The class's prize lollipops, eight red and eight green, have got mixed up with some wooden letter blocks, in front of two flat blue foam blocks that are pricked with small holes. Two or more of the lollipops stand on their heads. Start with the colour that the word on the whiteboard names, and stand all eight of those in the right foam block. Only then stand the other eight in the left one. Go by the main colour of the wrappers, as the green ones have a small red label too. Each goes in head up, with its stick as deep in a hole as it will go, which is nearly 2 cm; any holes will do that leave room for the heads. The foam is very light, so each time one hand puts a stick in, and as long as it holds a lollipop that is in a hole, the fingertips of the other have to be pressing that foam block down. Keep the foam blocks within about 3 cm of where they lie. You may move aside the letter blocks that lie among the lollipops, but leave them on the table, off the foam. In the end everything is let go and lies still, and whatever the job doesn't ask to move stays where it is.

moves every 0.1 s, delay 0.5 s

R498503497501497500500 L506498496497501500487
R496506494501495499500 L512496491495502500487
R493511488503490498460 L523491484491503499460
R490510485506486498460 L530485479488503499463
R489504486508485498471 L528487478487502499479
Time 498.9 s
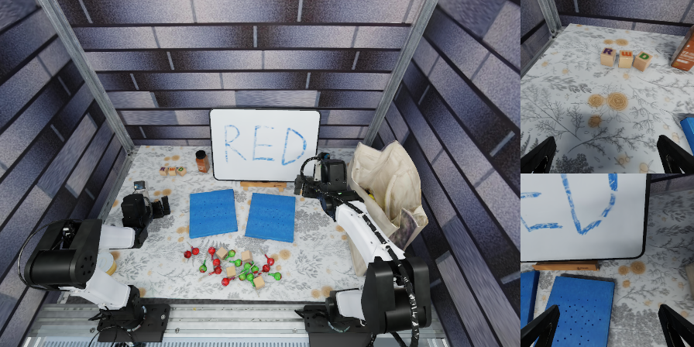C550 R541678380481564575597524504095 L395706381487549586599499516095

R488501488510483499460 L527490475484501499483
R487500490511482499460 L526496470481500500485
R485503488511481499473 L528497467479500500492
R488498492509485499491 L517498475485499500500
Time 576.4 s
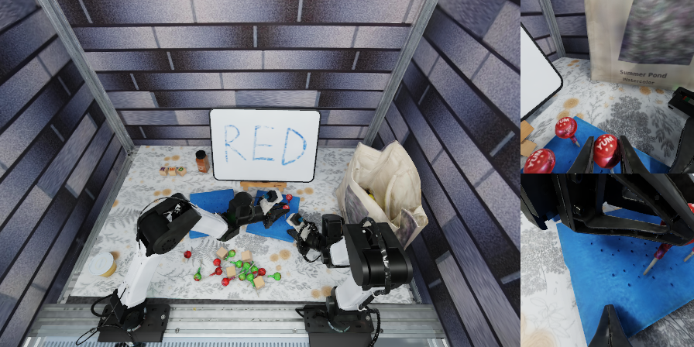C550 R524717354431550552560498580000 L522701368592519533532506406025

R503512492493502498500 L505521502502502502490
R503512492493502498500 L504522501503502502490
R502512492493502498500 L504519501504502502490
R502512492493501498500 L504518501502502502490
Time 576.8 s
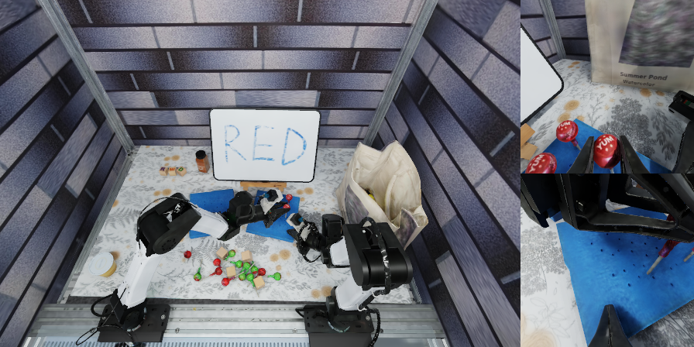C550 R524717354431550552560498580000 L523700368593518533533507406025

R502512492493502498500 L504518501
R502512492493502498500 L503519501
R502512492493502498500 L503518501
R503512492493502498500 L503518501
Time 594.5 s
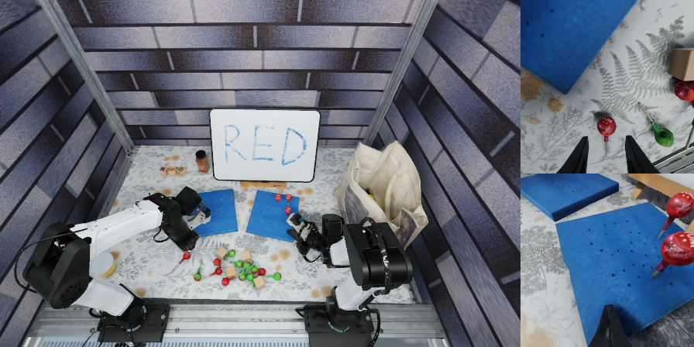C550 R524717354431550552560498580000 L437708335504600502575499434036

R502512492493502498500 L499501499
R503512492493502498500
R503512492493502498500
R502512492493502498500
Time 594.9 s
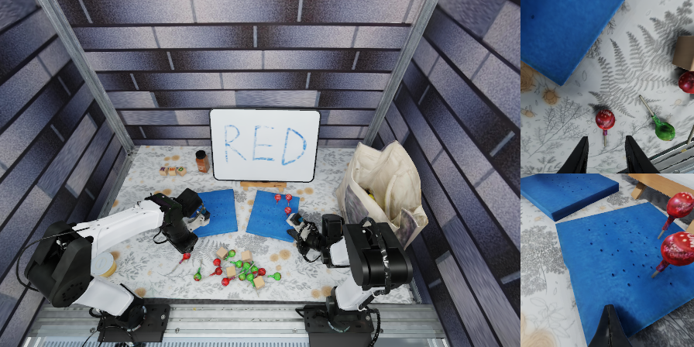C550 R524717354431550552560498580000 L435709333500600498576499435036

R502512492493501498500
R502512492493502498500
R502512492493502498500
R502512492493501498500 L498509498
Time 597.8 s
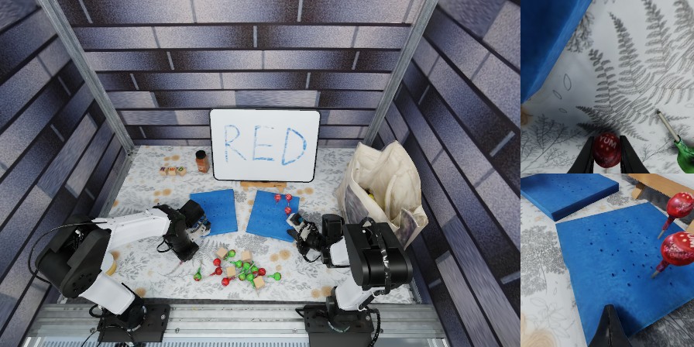C550 R524717354431550552560498580000 L434721331498600496575499434024

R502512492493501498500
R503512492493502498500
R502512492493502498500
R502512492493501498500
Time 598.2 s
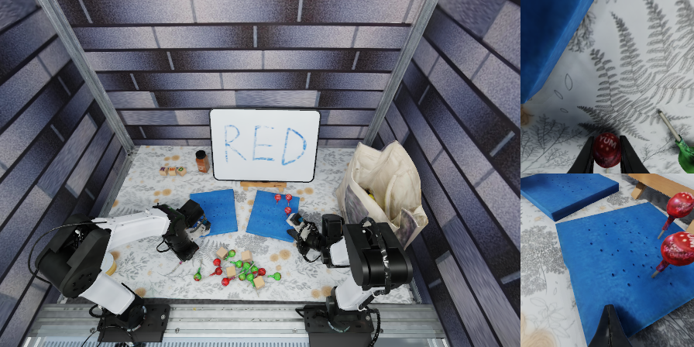C550 R524717354431550552560498580000 L433721331498600496575499434024

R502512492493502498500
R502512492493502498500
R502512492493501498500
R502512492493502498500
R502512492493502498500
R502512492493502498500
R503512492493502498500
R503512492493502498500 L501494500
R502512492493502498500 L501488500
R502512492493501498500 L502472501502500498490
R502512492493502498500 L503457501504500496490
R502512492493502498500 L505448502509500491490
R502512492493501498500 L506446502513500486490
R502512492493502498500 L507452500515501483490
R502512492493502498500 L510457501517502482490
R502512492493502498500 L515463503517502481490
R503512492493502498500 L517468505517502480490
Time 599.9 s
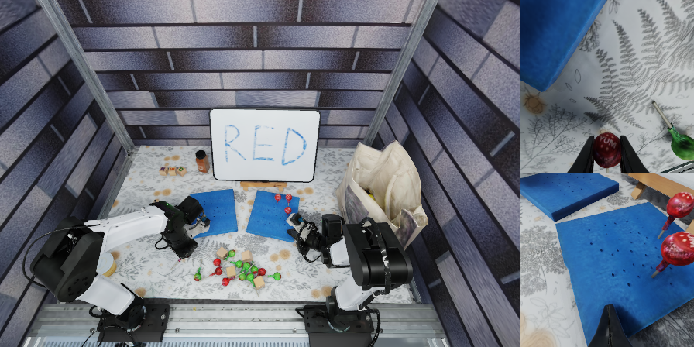C550 R524717354431550552560498580000 L434715332499600499575500434024

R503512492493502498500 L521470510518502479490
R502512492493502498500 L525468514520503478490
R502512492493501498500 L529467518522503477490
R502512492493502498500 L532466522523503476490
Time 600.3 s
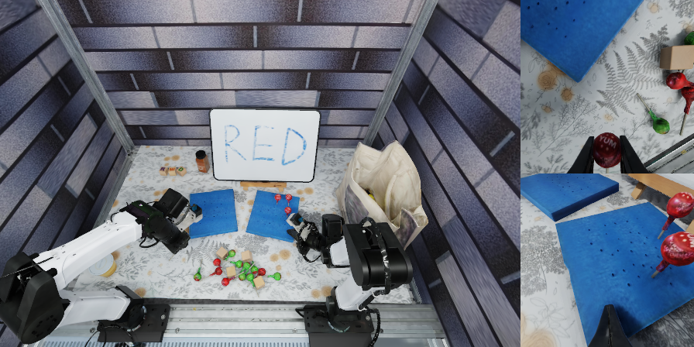C550 R524717354431550552560498580000 L434700334513598517576502435024

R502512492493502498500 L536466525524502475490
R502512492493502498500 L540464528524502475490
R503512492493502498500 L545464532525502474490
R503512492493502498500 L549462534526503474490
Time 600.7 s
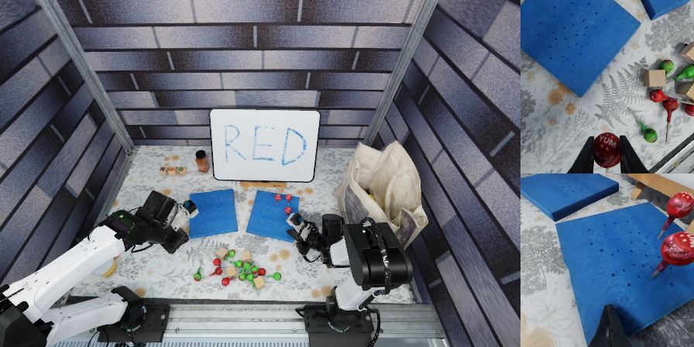C550 R524717354431550552560498580000 L438692336528590533575500434024

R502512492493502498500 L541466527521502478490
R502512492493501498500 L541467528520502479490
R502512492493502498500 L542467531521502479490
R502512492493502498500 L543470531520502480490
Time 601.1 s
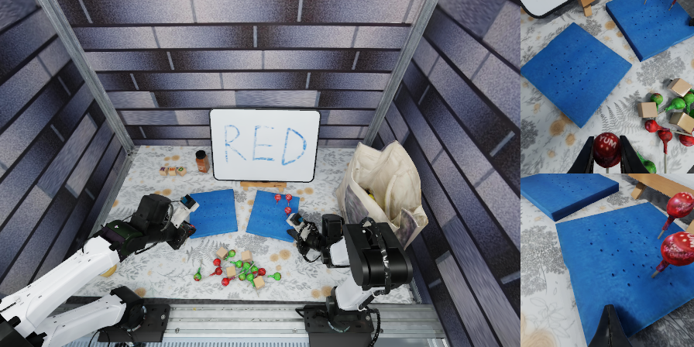C550 R524717354431550552560498580000 L444687342542576549575500434024

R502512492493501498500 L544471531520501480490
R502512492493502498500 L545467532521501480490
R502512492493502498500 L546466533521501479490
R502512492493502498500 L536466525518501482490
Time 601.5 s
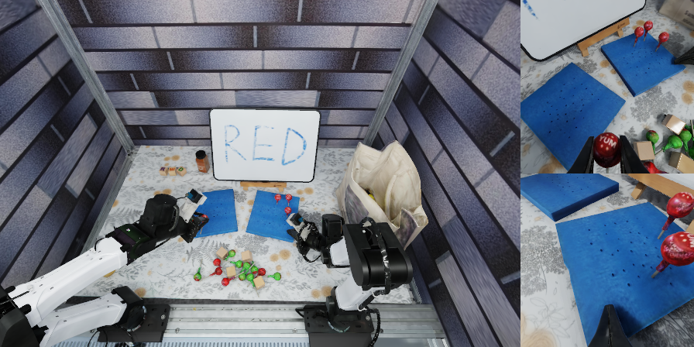C550 R524717354431550552560498580000 L454684349553561558574499433024

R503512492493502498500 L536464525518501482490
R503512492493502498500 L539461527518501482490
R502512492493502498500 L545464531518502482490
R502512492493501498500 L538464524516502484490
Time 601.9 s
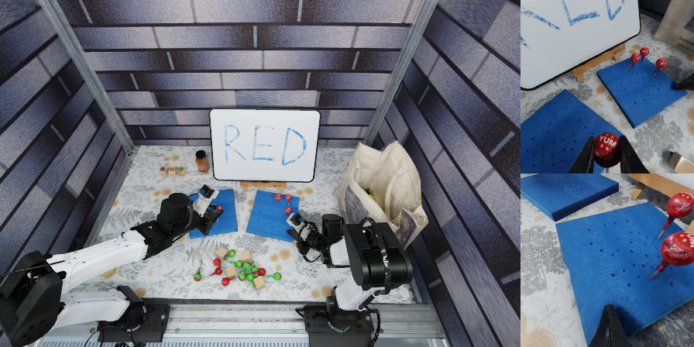C550 R524717354431550552560498580000 L465686358559549564574499432024

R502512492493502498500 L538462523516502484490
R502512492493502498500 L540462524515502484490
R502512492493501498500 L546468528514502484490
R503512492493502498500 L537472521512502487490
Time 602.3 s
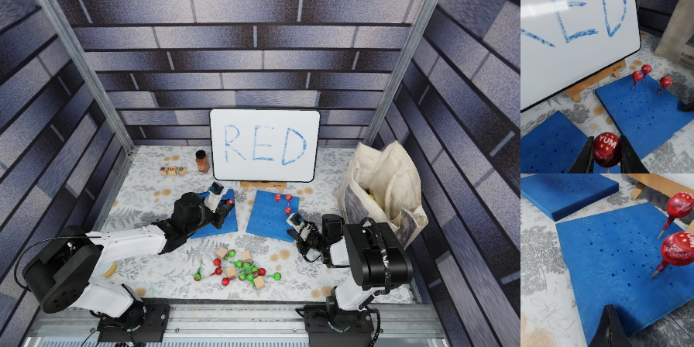C550 R524717354431550552560498580000 L474688366562540568574499433024

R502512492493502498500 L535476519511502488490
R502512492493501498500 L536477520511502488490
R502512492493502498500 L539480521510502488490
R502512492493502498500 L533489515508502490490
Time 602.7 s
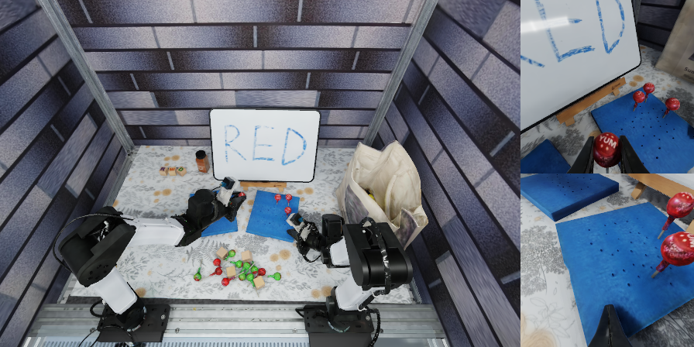C550 R524717354431550552560498580000 L484689374564531570574500433024

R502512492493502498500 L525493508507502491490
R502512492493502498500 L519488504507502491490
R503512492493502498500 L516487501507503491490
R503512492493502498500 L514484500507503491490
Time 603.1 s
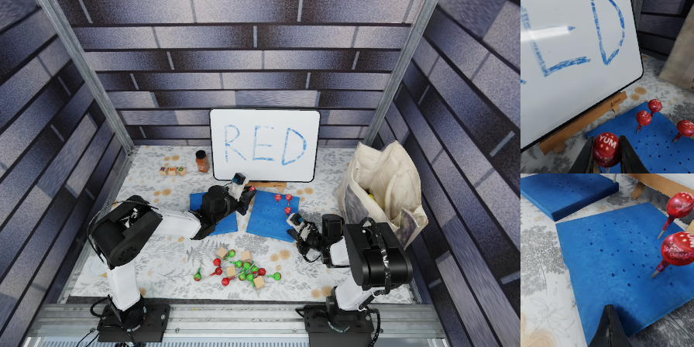C550 R524717354431550552560498580000 L493691382565525572574500433024

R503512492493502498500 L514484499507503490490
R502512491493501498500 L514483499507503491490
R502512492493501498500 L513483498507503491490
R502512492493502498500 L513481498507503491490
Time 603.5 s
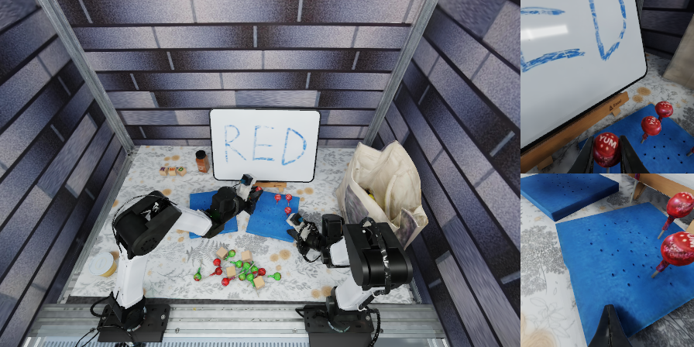C550 R524717354431550552560498580000 L497698386565524572574500433024

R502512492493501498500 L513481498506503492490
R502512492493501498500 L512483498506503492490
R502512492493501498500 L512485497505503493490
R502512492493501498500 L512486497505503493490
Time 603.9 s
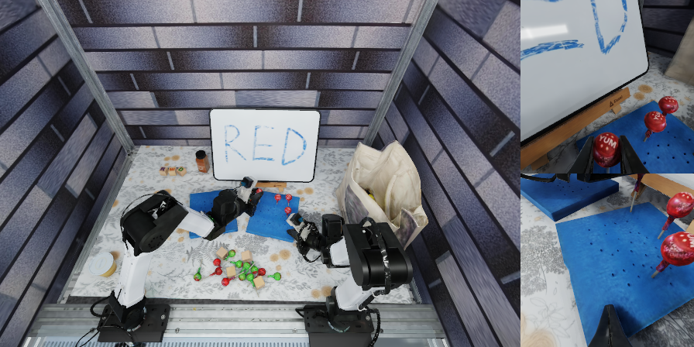C550 R524717354431550552560498580000 L498701386565523572574500433024

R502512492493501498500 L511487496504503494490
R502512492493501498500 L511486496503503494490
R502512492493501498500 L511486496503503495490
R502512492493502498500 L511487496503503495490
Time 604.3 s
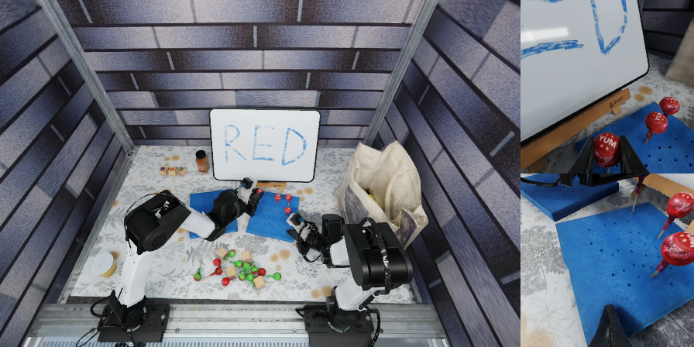C550 R524717354431550552560498580000 L498702387566520573574500433024

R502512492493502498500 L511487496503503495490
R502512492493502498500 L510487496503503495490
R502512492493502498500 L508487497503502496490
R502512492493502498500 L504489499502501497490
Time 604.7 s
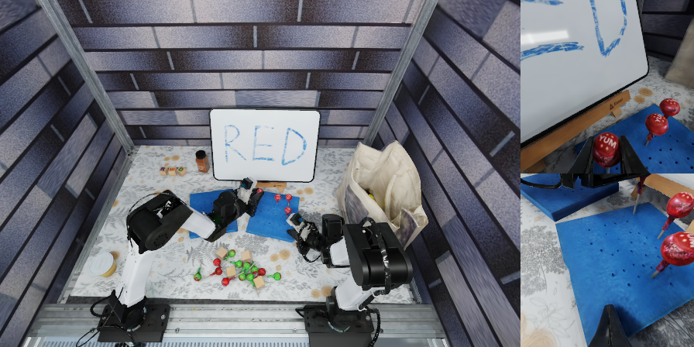C550 R524717354431550552560498580000 L498702387566519573574500433024

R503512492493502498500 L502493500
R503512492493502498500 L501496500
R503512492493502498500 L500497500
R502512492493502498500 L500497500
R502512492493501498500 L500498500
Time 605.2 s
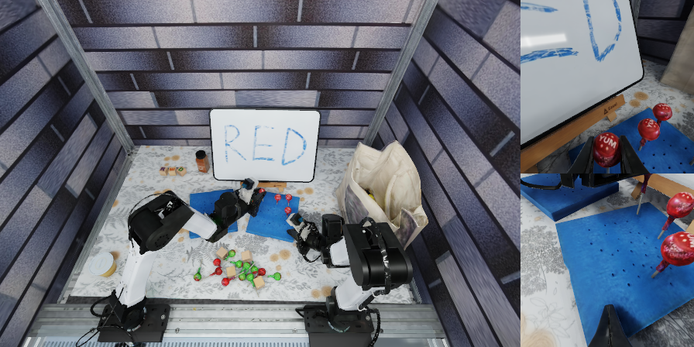C550 R524717354431550552560498580000 L500700386567516572573499432024

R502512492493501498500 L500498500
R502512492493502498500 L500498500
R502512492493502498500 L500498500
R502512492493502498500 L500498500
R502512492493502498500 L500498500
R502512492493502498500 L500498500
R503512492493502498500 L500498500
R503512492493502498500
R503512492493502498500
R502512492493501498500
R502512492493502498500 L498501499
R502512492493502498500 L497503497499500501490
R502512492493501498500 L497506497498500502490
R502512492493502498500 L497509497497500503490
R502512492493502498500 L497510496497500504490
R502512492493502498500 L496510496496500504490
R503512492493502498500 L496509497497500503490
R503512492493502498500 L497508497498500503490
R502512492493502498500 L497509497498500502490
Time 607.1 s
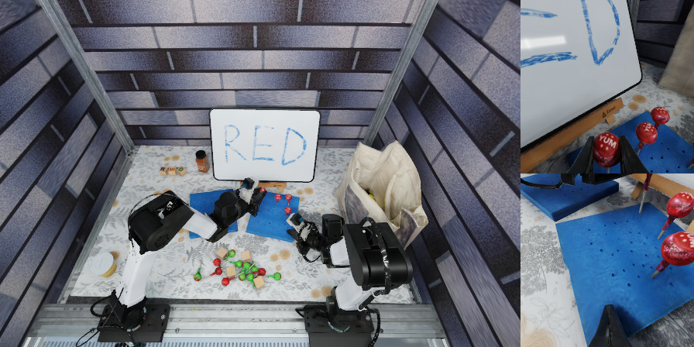C550 R524717354431550552560498580000 L501699386568515572573498432024

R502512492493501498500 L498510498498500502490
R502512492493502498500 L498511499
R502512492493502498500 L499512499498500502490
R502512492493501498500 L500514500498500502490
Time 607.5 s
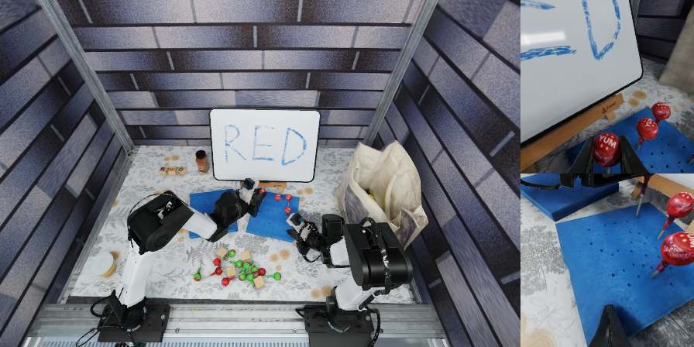C550 R524717354431550552560498580000 L501701386567518572573498432024

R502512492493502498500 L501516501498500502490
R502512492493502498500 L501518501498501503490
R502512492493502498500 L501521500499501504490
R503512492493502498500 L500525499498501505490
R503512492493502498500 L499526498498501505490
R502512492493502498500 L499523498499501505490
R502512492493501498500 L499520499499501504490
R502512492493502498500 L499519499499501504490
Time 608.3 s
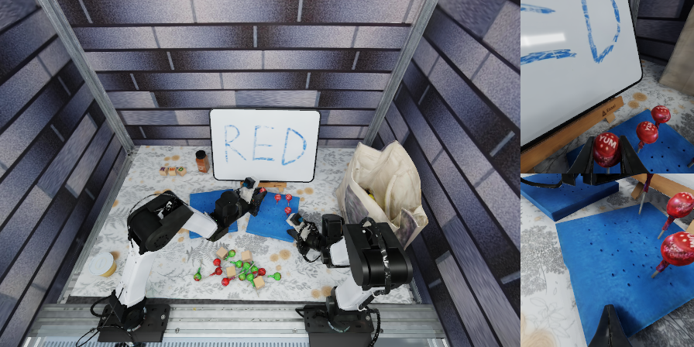C550 R524717354431550552560498580000 L501700386568517572573498432024

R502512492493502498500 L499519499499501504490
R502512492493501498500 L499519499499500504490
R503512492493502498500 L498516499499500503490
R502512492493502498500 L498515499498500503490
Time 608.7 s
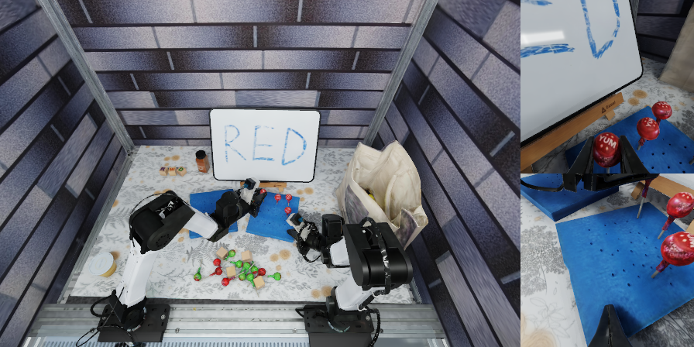C550 R524717354431550552560498580000 L501701386568518571573499431024

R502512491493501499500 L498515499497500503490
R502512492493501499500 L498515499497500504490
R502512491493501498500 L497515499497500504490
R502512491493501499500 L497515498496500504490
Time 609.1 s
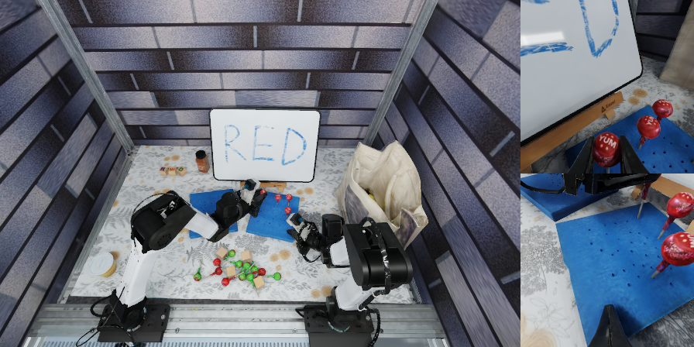C550 R524717354431550552560498580000 L501702386568517571572500431024

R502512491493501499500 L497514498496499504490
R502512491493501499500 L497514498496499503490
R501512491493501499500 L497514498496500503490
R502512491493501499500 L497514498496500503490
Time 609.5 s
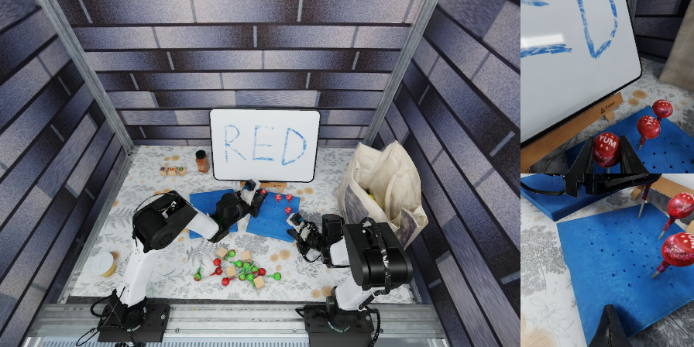C550 R524717354431550553560497580000 L502702386569516571572501431024

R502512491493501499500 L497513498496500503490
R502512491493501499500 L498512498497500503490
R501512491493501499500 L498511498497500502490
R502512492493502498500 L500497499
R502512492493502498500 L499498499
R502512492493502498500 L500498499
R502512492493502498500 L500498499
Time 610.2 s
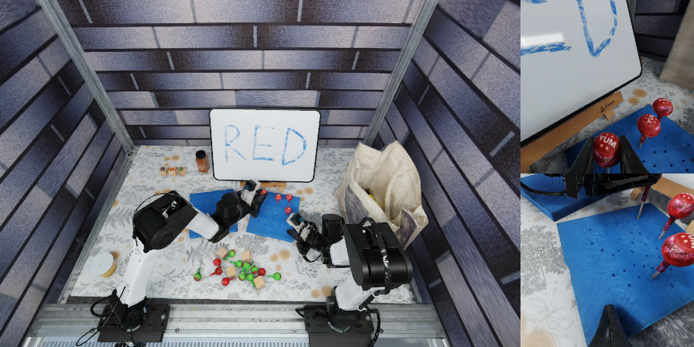C550 R524717354431550553560498580000 L502704386568518571572501431024

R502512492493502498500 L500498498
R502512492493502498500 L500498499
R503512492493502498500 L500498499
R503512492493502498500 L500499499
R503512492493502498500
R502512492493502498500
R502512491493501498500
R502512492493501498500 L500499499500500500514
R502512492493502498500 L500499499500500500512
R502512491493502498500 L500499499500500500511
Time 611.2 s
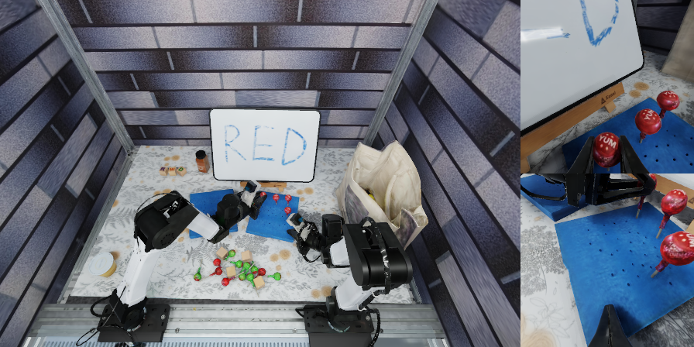C550 R524717354431550552560498580000 L501706386568520571572501431024

R502512491493501498500 L504481506505499495500
R502512492493502498500 L507468510509499492500
R502512491493502498500 L507467511509499492500
R502512491493502498500 L504467507509499492500
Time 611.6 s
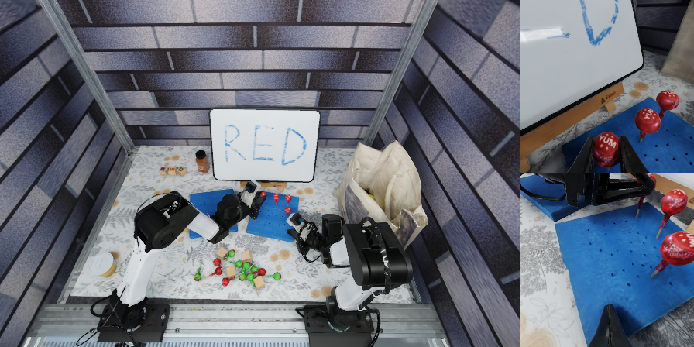C550 R524717354431550552560498580000 L501708385568523570572501430030

R503512492493502498500 L499468502509499493500
R503512492493502498500 L490467489506499495500
R502512492493502498500 L482464479504499496500
R502512492493501498500 L479458470502498498500
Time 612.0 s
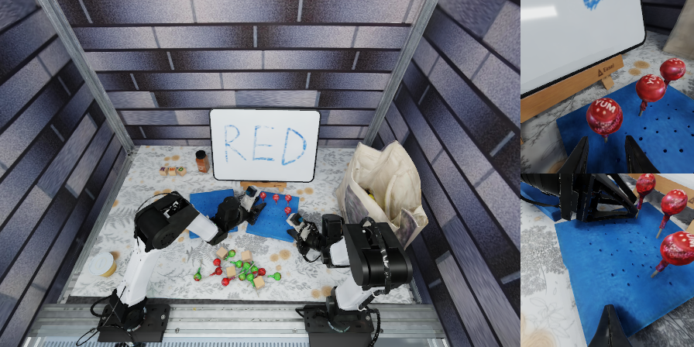C550 R524717354431550552560498580000 L499714383567531568571500430035

R502512491493502498500 L482455468500497499500
R502512492493502498500 L485464466498496501500
R502512491493501498500 L484478463494496505500
R503512492493502498500 L481491460490495508500
